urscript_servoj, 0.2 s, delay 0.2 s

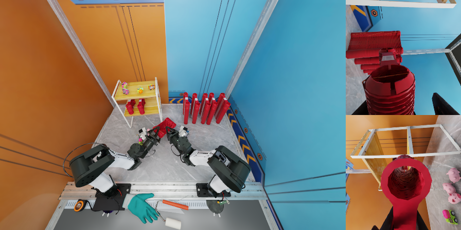R joints 45 92 29 63 11 92, 329 -22 186, 83 56 0, -2 3 -100, 21. L joints -46 98 23 85 -10 -90, 308 28 202, 80 -57 19, -13 13 98, 70. Camera -54 -62 794, 64 0 -77, 0 -100 0
servoj([0.7807, 1.6059, 0.5056, 1.0951, 0.1882, 1.6144]) # right
rq_move(197) # right
servoj([-0.8032, 1.7051, 0.4025, 1.4908, -0.1832, -1.5690]) # left
rq_move(62) # left

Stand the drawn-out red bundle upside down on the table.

servoj([0.7682, 1.5717, 0.5219, 1.0426, 0.1562, 1.5994]) # right
rq_move(255) # right
servoj([-0.8578, 1.5295, 0.1874, 1.4853, -0.2329, -1.5546]) # left
